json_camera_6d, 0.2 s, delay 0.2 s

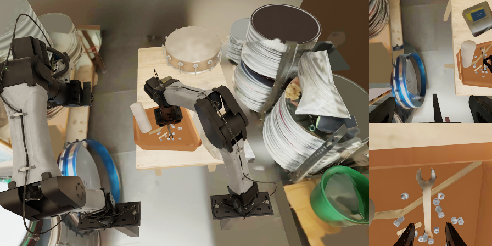R -64 0 938, -2 40 92, 97 -22 12, 39. L -328 -70 679, -1 9 100, 100 -8 2, 92. Camera 833, -1 -54 -84
{"right": {"position": [-0.064, 0.000, 0.938], "rotation": [-0.247, -0.890, 0.383, 0.969, -0.218, 0.117], "gripper": 0.039}, "left": {"position": [-0.328, -0.070, 0.679], "rotation": [-0.081, -0.993, 0.088, 0.997, -0.080, 0.016], "gripper": 0.092}}

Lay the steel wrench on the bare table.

{"right": {"position": [-0.064, 0.009, 0.940], "rotation": [-0.245, -0.891, 0.383, 0.969, -0.216, 0.119], "gripper": 0.039}, "left": {"position": [-0.328, -0.070, 0.679], "rotation": [-0.081, -0.993, 0.088, 0.997, -0.080, 0.016], "gripper": 0.092}}
